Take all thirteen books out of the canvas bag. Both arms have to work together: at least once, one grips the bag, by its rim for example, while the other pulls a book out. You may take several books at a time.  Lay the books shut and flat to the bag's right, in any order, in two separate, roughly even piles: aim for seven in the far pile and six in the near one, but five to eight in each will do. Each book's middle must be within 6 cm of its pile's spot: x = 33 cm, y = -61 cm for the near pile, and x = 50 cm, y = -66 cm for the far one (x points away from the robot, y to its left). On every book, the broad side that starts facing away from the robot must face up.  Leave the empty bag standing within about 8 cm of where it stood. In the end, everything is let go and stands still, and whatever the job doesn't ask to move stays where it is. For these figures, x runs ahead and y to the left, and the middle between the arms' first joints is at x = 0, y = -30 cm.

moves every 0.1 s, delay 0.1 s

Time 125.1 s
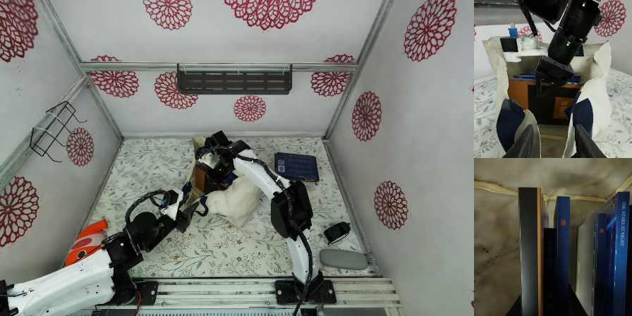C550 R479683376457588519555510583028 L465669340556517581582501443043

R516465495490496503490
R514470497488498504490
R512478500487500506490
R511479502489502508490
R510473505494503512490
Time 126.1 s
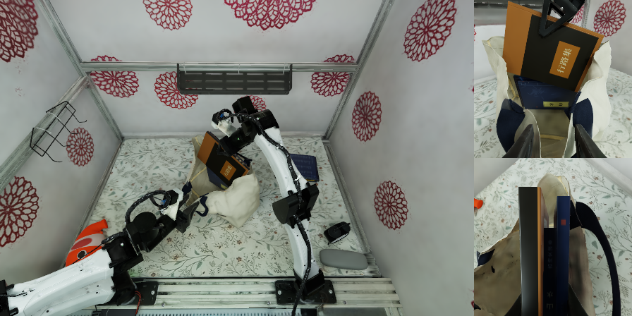C550 R490651385440575527561521576028 L465669340556517581582501443043

R501409496521506522490
R504418492524501517490
R511429490526498512490
R523445492525496504490
R533455495525496498490
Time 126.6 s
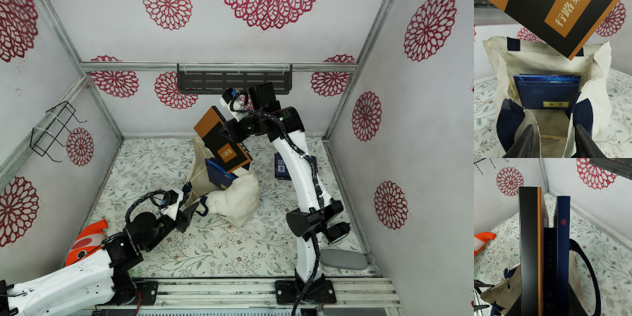C550 R494623379431555546562513577028 L465669340556517581582501443043

R526468501521496497490
R529481504519496492490
R532489504518495488490
R534491504517495487490
R539488506519496486490
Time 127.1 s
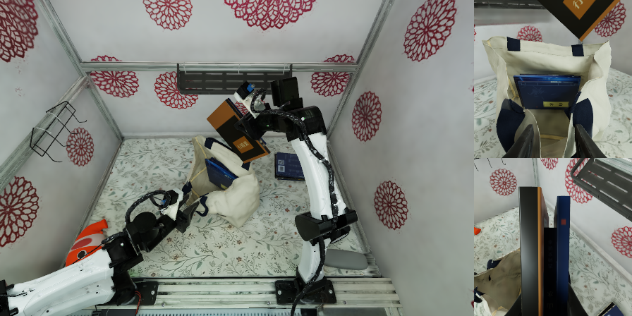C550 R508618381436554554561493579028 L465669340556517581582501443043

R540486506520496486490
R536487506519496487490
R538486507520497486490
R539483508521497485490
R535484508520497486490
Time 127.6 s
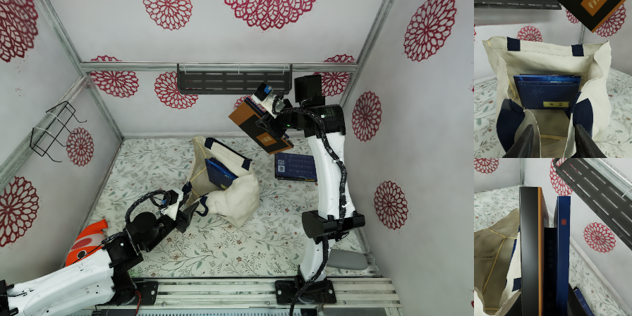C550 R524617383445554563558471576028 L465669340556517581582501443043

R537487512521497485490
R539488514523498484490
R532488513521497486490
R533489518524498484490
R533490522527498483490
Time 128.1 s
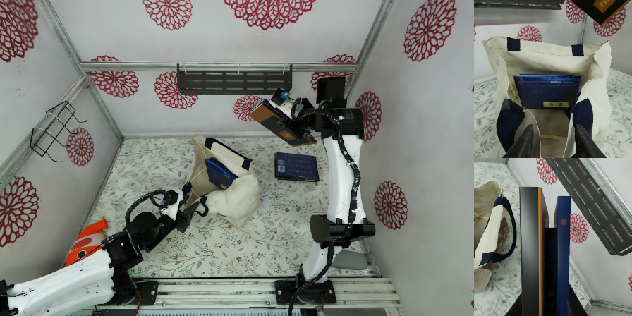C550 R540617386454554571552452571028 L465669340556517581582501443043

R527492521524498485490
R529496523526499484490
R529498525528499482490
R527500523527499483490
R526502523527500483490
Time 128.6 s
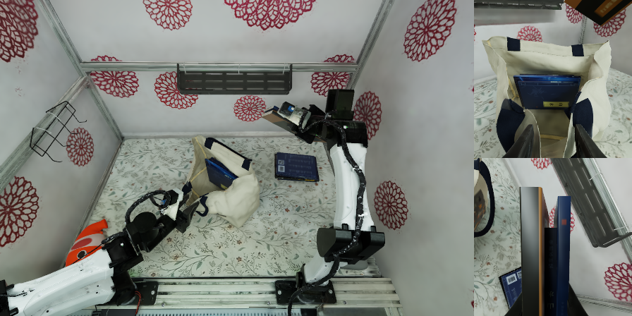C550 R550627389461550577543436564028 L465669340556517581582501443043

R524504525528500483490
R521505523527500483490
R520507522527500483490
R520507522527500482490
R520508521528500482490
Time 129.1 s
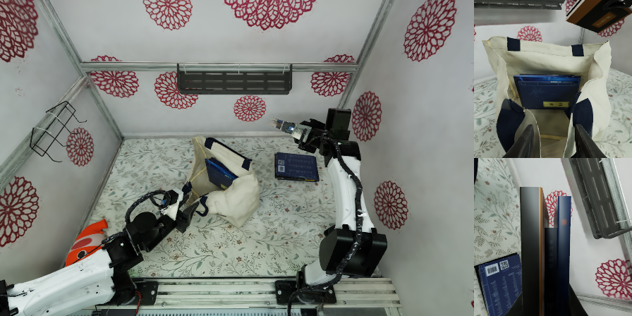C550 R556642394466545583532423555028 L465669340556517581582501443043

R520508521528501482490
R520507521528501482490
R520505520529501482490
R519504519529501482490
R520506520528501482490
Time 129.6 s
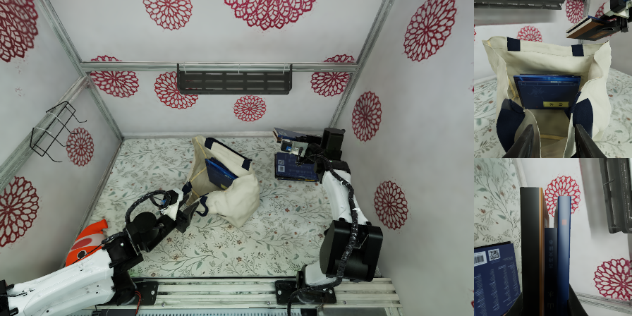C550 R561659398471538588521413545028 L465669340556517581582501443043

R520509520527501482490
R517501519523501485490
R515507516519502487490
R513511513516502489490
R513519512515502490490
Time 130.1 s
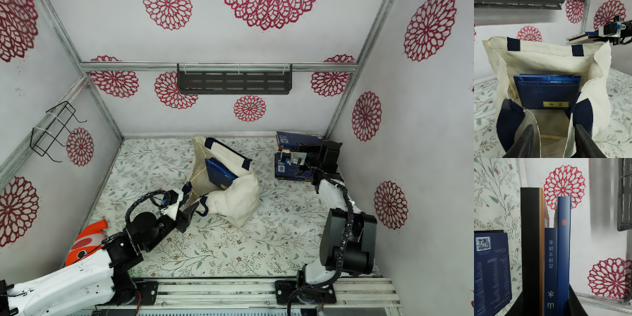C550 R565669401473531591511407534028 L465669340556517581582501443043

R513518510513502491490
R513522508511502492490
R511521507510502493490
R509523507511502493490
R508518506510502494490
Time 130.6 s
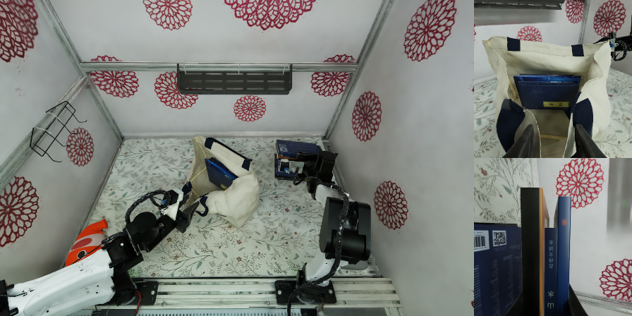C550 R566685402474532591508407535028 L465669340557517581582501443043

R508518505510502494490
R508513505510502494490
R508510505511502494490
R507509504510502494490
R507506504509502495490
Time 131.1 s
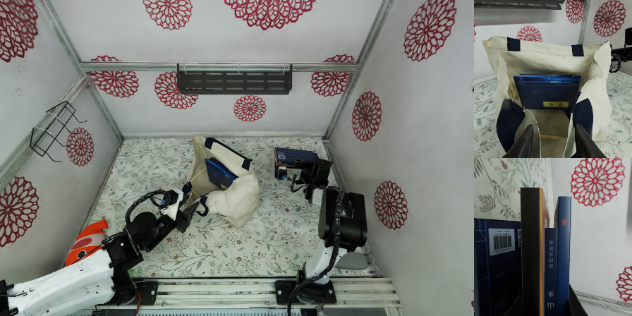C550 R567696402474534591508407537028 L465669340557517581582501443043

R507503503509502495490
R507505502508502496490
R506507501507502496490
R506509500506502496490
R506511499505502497490
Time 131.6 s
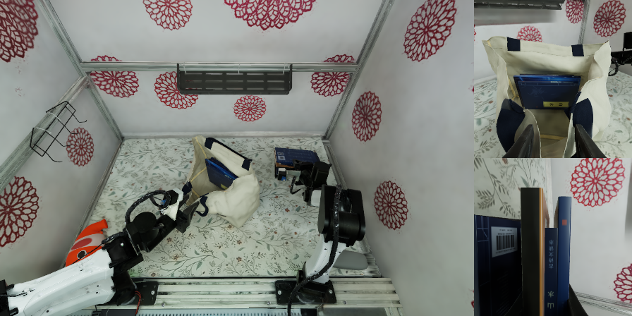C550 R567697403475530592506406533028 L465669340557517581582501443043

R506512499504502497490
R506513498503502498490
R505511497503502498490
R505511497502503498490
R505510496502502498490
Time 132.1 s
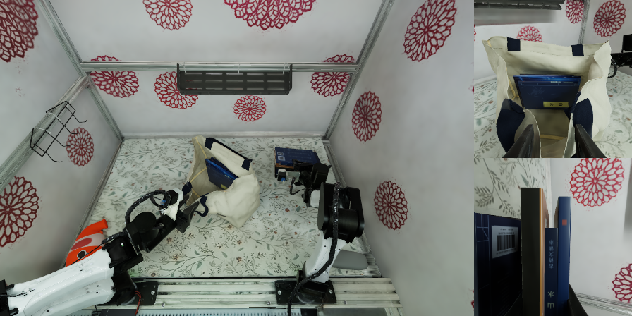C550 R567699404475528593505405531028 L465669340557517581582501443042

R505510496501502498490
R505510496501502498490
R505510496501502498490
R505509497501502498490
R505508497
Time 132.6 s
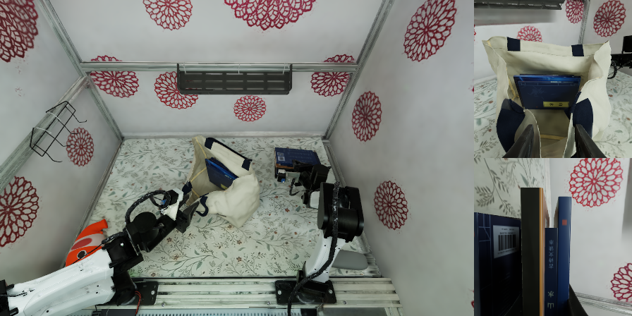C550 R567699403475526593505404528028 L465669340557517581582501443042

R505507498
R504506498
R503506499
R502506499
R502505499
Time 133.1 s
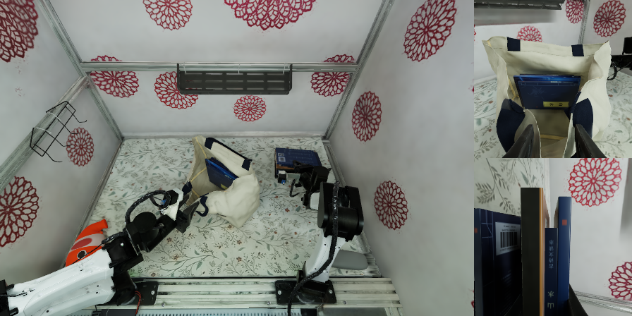C550 R568699403475526594504404527028 L465669340557517581582501443042

R501505499
R502505499
R501505499
R501505499
R501505499
R501505499
R501505499
R501505499
R501504499
R501504499
R501504499
R501504499
R501504499
R501504499
R501512497492501502514
R500519495485501502509
R500520496482501503516
R495503500488498503506
R492500501488497504513
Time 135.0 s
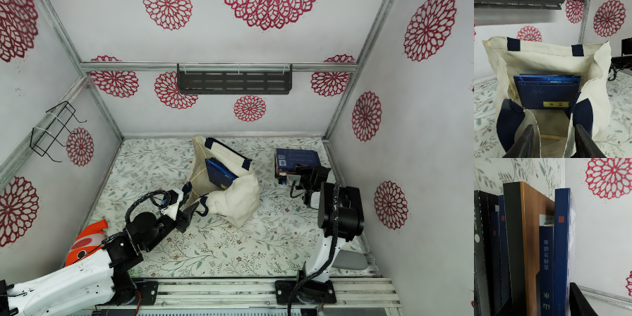C550 R570705402479538590505408540044 L465669340557517581582501443042

R492500500488497504510
R490500490490497504507
R488500480491497504500
R486501467491497504500
R484503459491496505500
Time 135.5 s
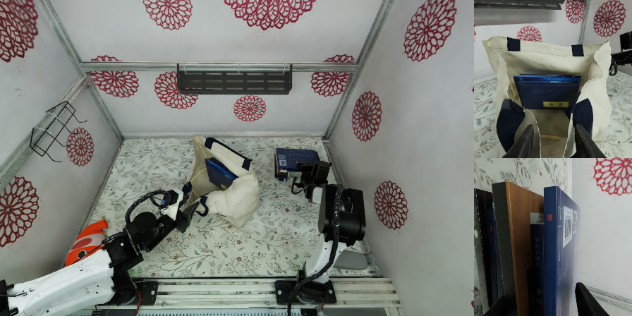C550 R571704399481546587506412548054 L465669340557517581582501443042

R481503454488494507500
R479498456487493508500
R479467466489491508500
R477446472489490510500
R472430481490489511500
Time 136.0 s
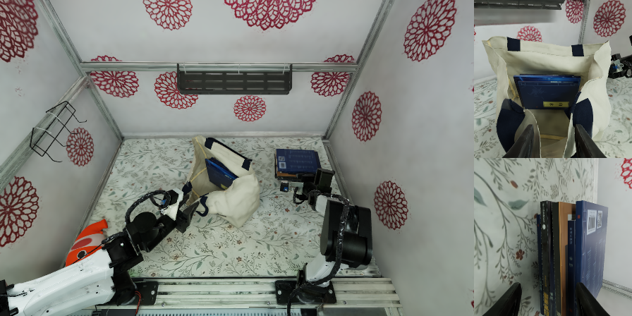C550 R569704383480563575509425565054 L465669340557517581582501443042

R466422488491489511500
R457425490491488511500
R449429491491487511500
R442430493492486512500
R441428494493487512500
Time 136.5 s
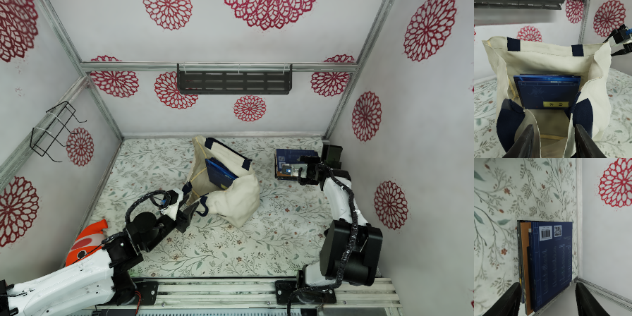C550 R561674384472567569506430571054 L465669340557517581582501443042

R438435494491487513500
R435444492490487513505
R435460487488488513505
R437470483487489513500
R445477482487491512500
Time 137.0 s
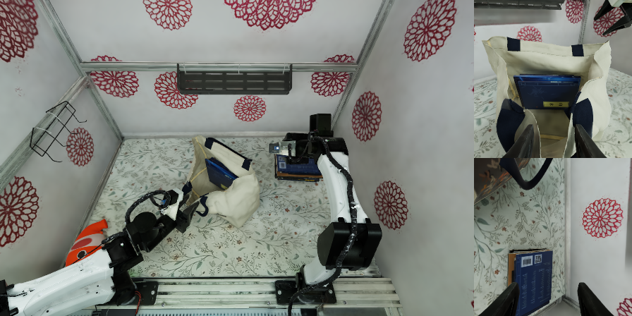C550 R543654385461570559502436577059 L465669340557517581582501443042

R445481483488492511500
R444483482489493511500
R443484482490493511500
R443485483491493511500
R443486485491494511500
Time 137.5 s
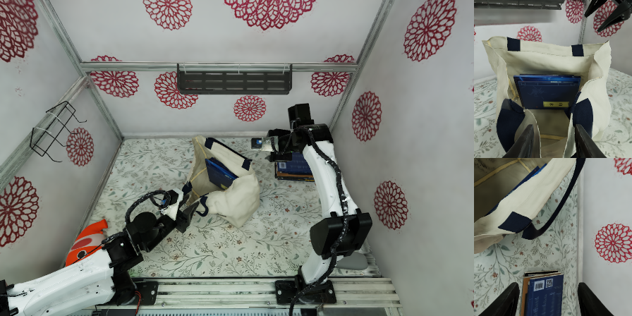C550 R526651381453576546499447585059 L465669340557517581582501443042

R442487485491494511500
R455488488494495510500
R455488487494495509500
R452487486493495510500
R445485486493494510500
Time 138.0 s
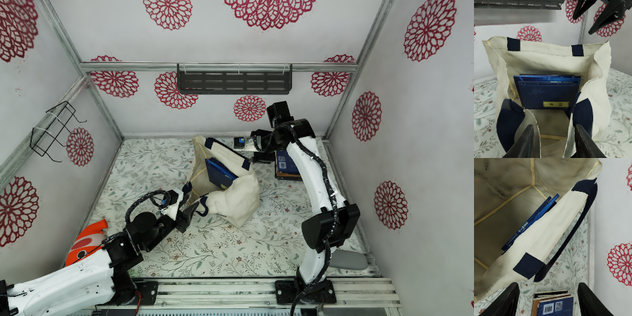C550 R512651378449578537497456590059 L465669340557517581582501443042

R452487486494494510500
R454489485494494509500
R452490485493494509500
R449489486494493509500
R447497486496490507500
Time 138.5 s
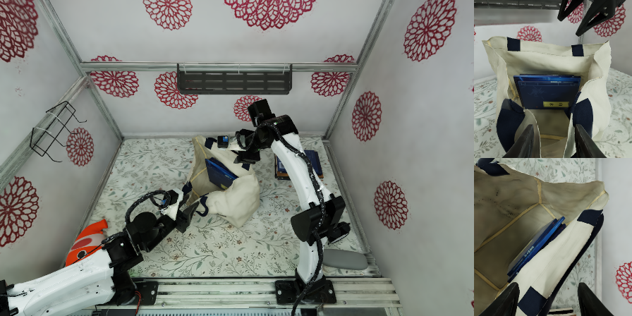C550 R497651376446579529494461592059 L465669340557517581582501442042

R451503486497488504500
R460511491503486500500
R467516496508483497500
R475519498511482495500
R477517501513482496500
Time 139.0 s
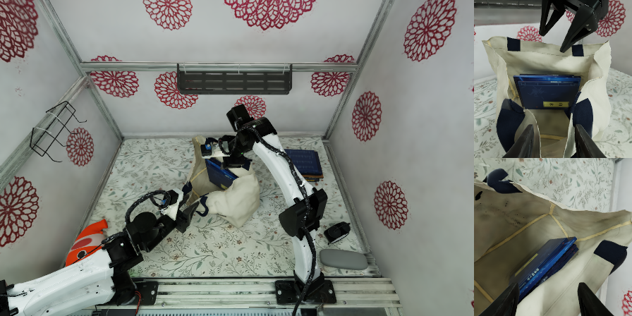C550 R487660374449583523478462590059 L465669340557517581582501442042

R478515503512484497500
R478506501510487500500
R478501501509488502500
R478500500508489503500
R478502499506489503500
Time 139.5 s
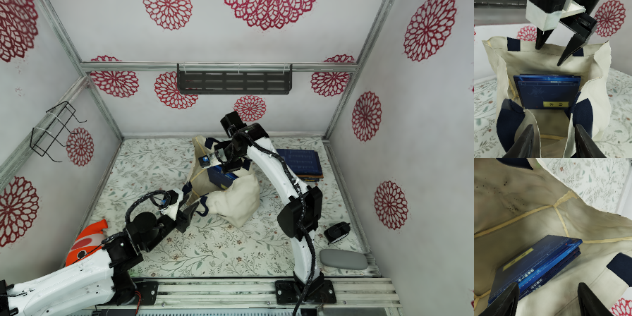C550 R486667376455585525464456582059 L465669340557517581582501442042

R478502498505490503500
R478501497505490503500
R479503497505490503500
R479504496504490503500
R479500496503492504500
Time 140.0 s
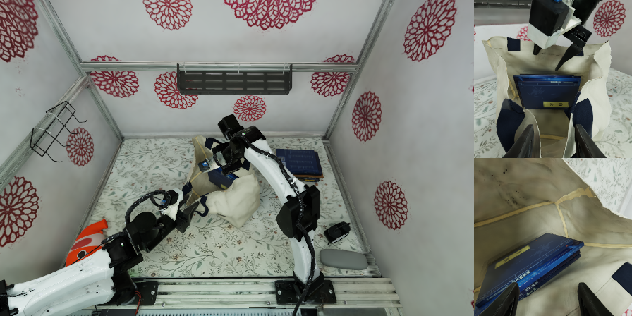C550 R485671377457587527456455577059 L465669340557517581582501442042

R479495496503493505500
R479494495502494506500
R480494494501494506500
R480494494500495507500
R480494494500495507500
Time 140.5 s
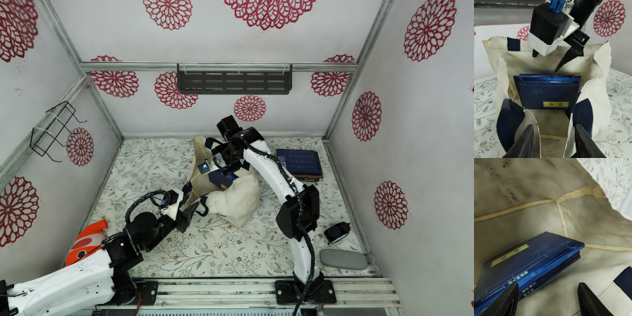C550 R485671378458586528454453575059 L465669340557517581582501442042

R482495494499495506500
R486496495499496505500
R492497497499498504500
R496495499500499503500
R499495500
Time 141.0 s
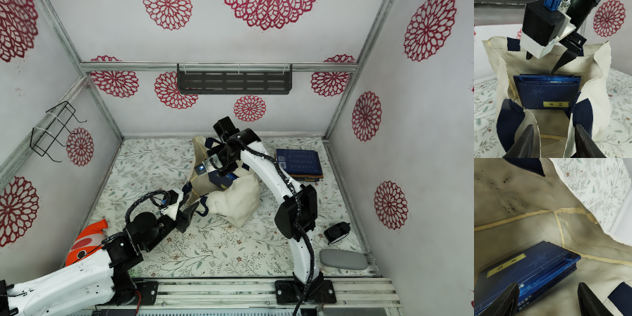C550 R480671376453584525453451573059 L465669340557517581582501442042

R501496500
R501497500
R502497500
R502497500
R502497500
R501497500
R501497500
R501497500
R501497500
R501497500
R501497500
R503503502504501496505 L500503500
R505509504507502492505 L500507500
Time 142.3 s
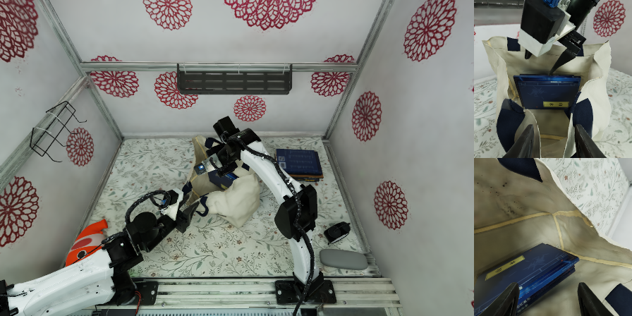C550 R480670376452584525453451573061 L465669340557517581582501442042

R506515507512501489507 L499510500
R506520507515500487505 L499513501
R506521509518500486509 L500513500
R505519512520500487506 L499513501
R505518512521502487511 L499513501498499502490
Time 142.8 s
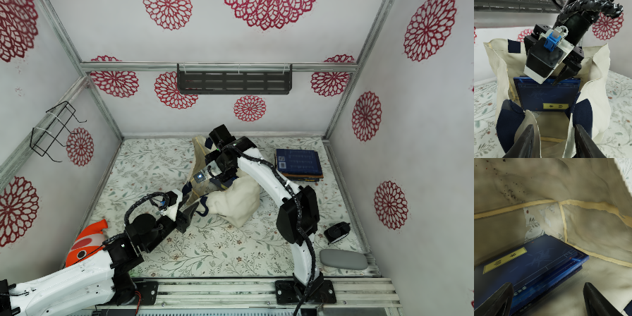C550 R481679377465586536446449567073 L465669340557514581582500442042

R505519512521504486508 L499513501498499502490
R504518507521506486514 L498513500498499502490
R503515503521507487509 L498514499
R503512501520508489505 L498514498
R503504503516507493500 L498513498498500502490
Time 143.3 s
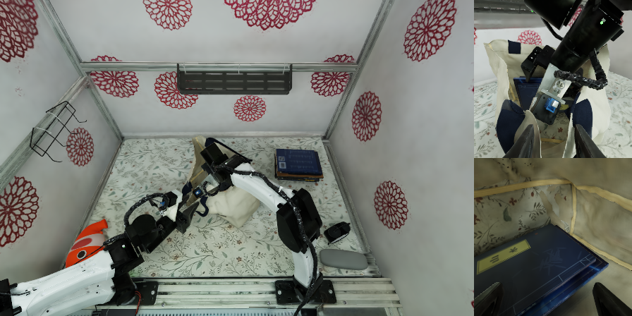C550 R482688375480582553439447559090 L465669340557512581582500442042

R502498504513506496500 L496514496499499502490
R503493505511505497500 L494515494500499501490
R504493502510504496500 L492515493501499500490
R504494500508503496500 L492514493
R502496497507502496500 L492514494500499500490
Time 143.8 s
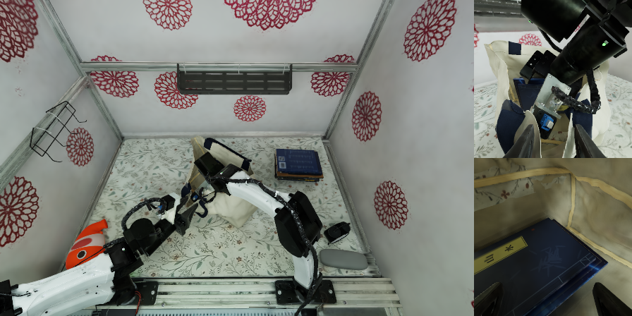C550 R480687375485576563439443555090 L464670338558508581582500442042

R502498497506502496500 L493514494500499500490
R503498498506502496500 L493513494501499500490
R503498498506502496500 L493513495
R504499499505502496500 L494512496
R506499501505502497500 L496511498
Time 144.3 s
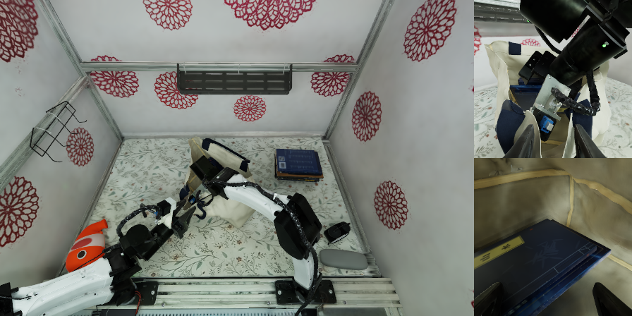C550 R479687373487574566437443552090 L462671336558503581581500442042

R507499502504502498500 L496511499498499502490
R507499502504502498500 L497511499498499502490
R507499502503502498500 L497511499498499502490
R506499502503502498500 L497511499497499503490
R505499502502501498500 L497510500497499503490
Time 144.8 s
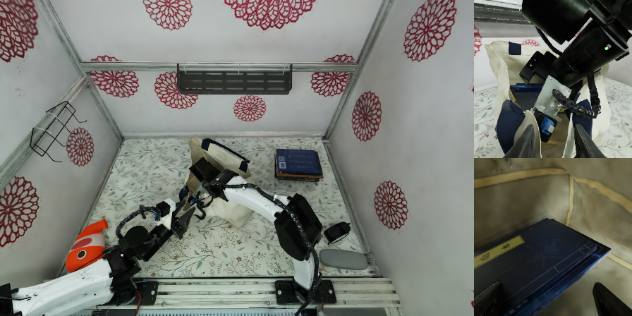C550 R479686373488573567437442551090 L462671336558502581581500442042

R504500501 L497510500497498503490
R503500501 L497510500497499503490
R502500501 L498510500498498503490
L498510500498499502490
L498509501498499502490
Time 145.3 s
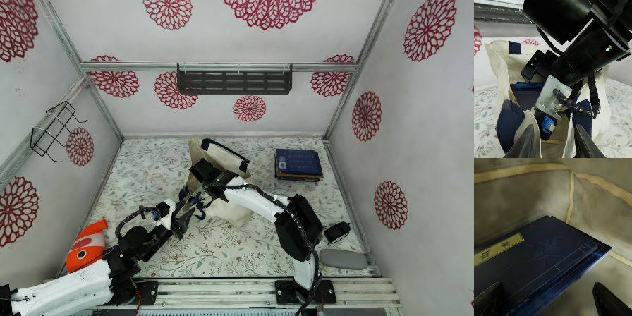C550 R480686373489572569437442551090 L462671336558503581581500442042

L498509501498499502490
L499509501497499503490
L499509500498499503490
L499509501498499503490
L498509501497499503490
L498509501498499503490
R507501501501506498500 L498509501497499503490
R514501502502511496500 L499509501498499503490
R517500503503515494500 L499509501498499503490
R515499503503517494500 L499509501498499503490
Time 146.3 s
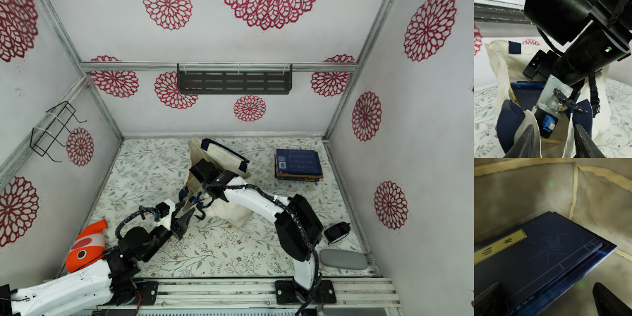C550 R483686374495571570438443554090 L462671336558502581581500442042

R511500502503518493500 L498509501498499503490
R510506501503519493500 L498509501498499503490
R508510499502518492500 L499509501498499503490
R508512497501517493500 L499509501498499503490
R506512497500517494500 L499509501498499503490
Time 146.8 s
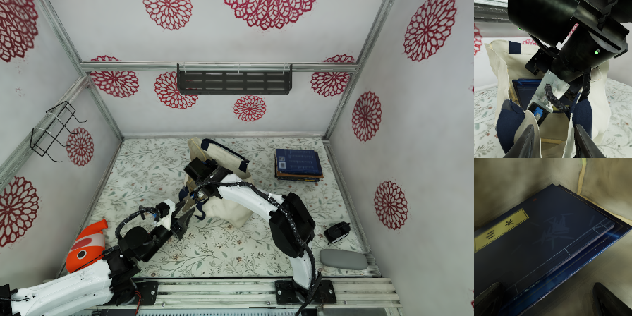C550 R487684376515567572446444563090 L462671336558502581581500442042

R505512496500516495500 L498509501498499503490
R502513495500515496500 L498509501498499503490
R500514495500513496500 L498509501498499503490
R499516494500512498500 L499509501498499503490
R497516495500511501500 L499509501498499503490
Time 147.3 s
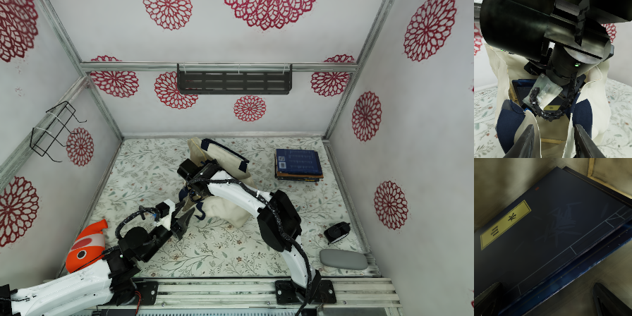C550 R489685376529566569455445571090 L462671336558502581581499442042

R496516494500511503500 L499509501498499503490
R495515495500511503500 L499509501498499503490
R495515495501511504500 L498509502498499503490
R495515495501511505500 L499509502498499503490
R495512495501508504500 L499509501498499503490
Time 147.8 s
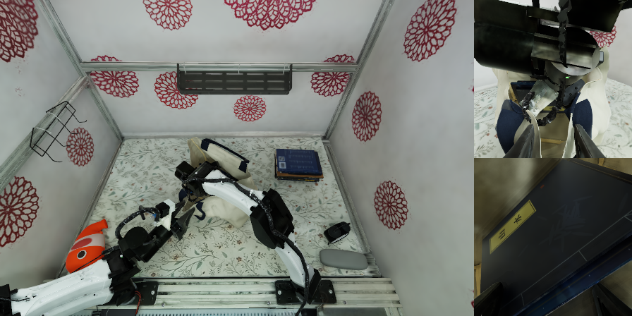C550 R490688375536566566465444575090 L462671336558502581581499442042

R494510497500505503500 L500509500498500503490
R493509498500503502500 L499509501498499503490
R493509498500502502500 L499509501498499503490
R492509498 L499509501498499503490
R493508499 L499509502498499503490
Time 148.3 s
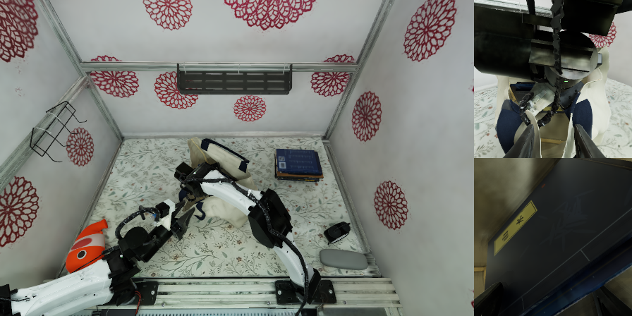C550 R490689374538567564470443577090 L462671336558502581581499442042

R493506499 L499509501498499503490
R494504499 L499509501498499503490
R496502499 L499509501498499503490
R497500499 L499509501498499503490
R497500499 L499509501498499503490
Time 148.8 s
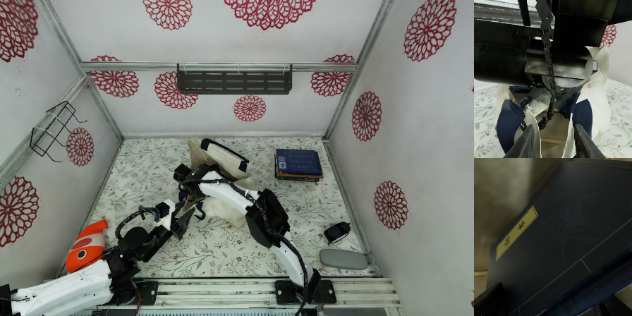C550 R489690374538567564470443577090 L462671336558502582582499442042

R497500499 L499509501498499503490
R497500499 L499509502498499503490
R497500499 L499509502498499503490
R497500499 L499509501498499503490
R497500499 L499509501498500503490
R497500499 L499509501498499503490
R497500499 L499509501498499503490
R498500500 L500509500498500503490
R498500499 L499509501498499503490
R498500499 L499509501498500503490
R498500499 L500509501498500503490
L500509501498500503490
L500509500498500503490
L500509500498500503490
R499503496500504504500 L500509500498500503490
R499505493500509507500 L500509500498500503490
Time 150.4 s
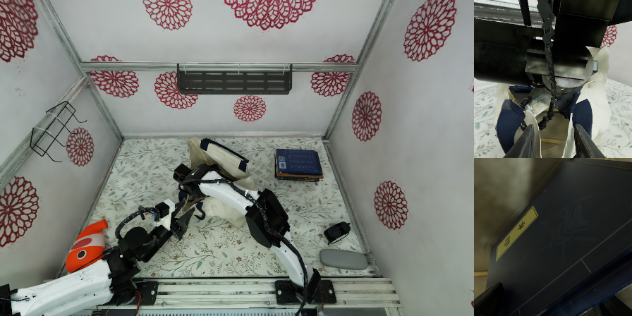C550 R489690374538567564470443577090 L462671336558502582582499442042

R499507492500511509500 L500509500498500503490
R500508493500513510500 L501509500498500503490
R500508494499512510500 L502509500498501504490
R501506495498512510500 L503509501498501505490
R501506496498514512496 L503508502497501505490
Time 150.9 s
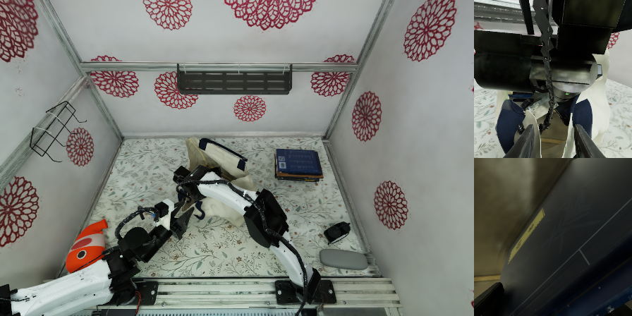C550 R489694371539571558483444581090 L461671336556502582583499444042

R501506498498516514500 L505507503496502505490
R501505500499519517492 L506506505495502505490
R502505502500521519494 L507505506494501506490
R502502504500522520488 L507504507493501506490
R502501505500523522491 L507504507493501506490
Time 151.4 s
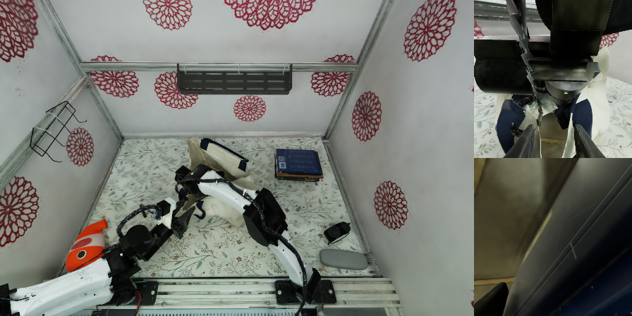C550 R490697369538578550501446584078 L462671337556506582582500443041

R501502506500524524488 L507504507494501505490
R501501508500525526492 L507504507494501505490
R500499509501525526491 L507502507494501505490
R504494512503521522495 L507501507495501505490
R506490513504516515500 L506501505496502504490
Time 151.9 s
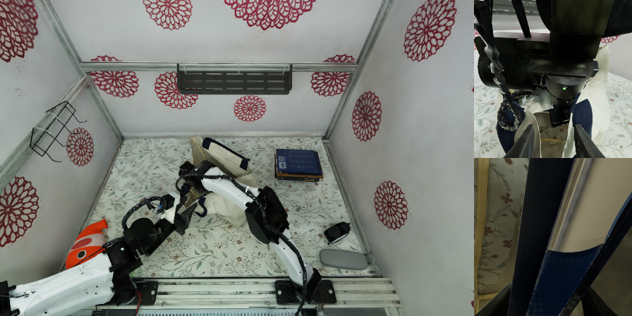C550 R488701368529587539531452582062 L464670339555512583583500445041

R509486514506514514500 L505500503497502503490
R511482515508513513500 L504498502498502503490
R513481516509511515492 L504497501498502503490
R515480515509509515492 L504496501499502502490
R514480515509504516491 L504497501
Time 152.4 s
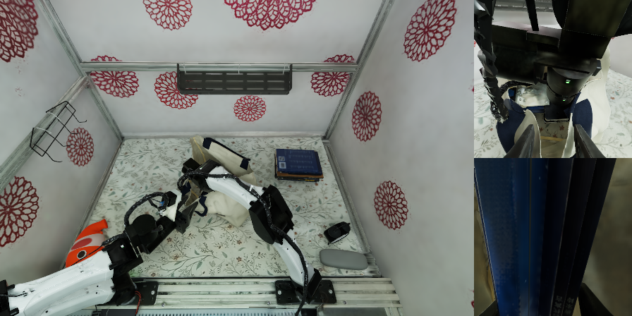C550 R486701370516590541546457577055 L464669340555515582583500444041

R511481514508501518495 L504497501
R510482513507500513500 L503497502
R511486511505501506500 L503497502
R513489510503502501500 L503497502
R514490510503503500500 L503496502
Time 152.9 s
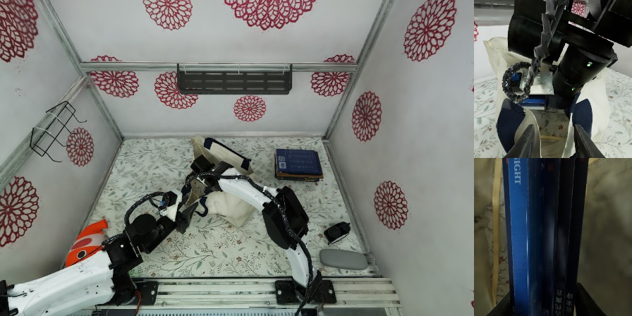C550 R486699371502589545552461576050 L465669340556516582583500444041

R514490510503503500500 L502497502
R514490510503503500500 L501497502
R513490508503503499500 L501497501
R513492507502503499500 L501497500
R512494504501503498500 L501497500
